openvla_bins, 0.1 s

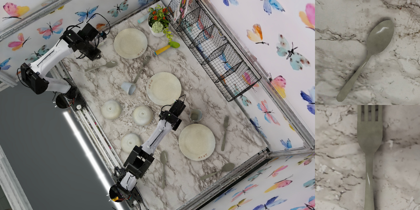R 74 87 1389, 9 10 99, 84 52 -13, 33. L -326 -272 1357, 17 6 98, 71 68 -17, 43. Camera 1445, 0 -23 -97

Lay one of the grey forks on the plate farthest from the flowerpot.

128 129 133 128 128 128 88 128 128 128 128 128 128 120
